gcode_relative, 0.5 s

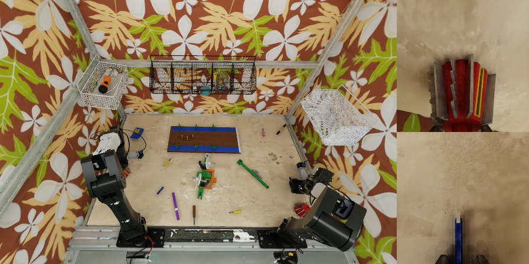R 247 -440 14, 53 -3 -85, -5 -100 1, 23. L 306 464 66, -11 24 -97, -90 -44 0, 34. Camera -109 64 874, 63 0 -78, 0 -100 1

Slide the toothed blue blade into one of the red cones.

T1 G91 G1 X0.7 Y1.5 Z0.8 A0.0 B-0.4 C0.0 S22.3
T2 G91 G1 X0.0 Y0.0 Z0.0 A0.0 B0.0 C0.0 S34.6
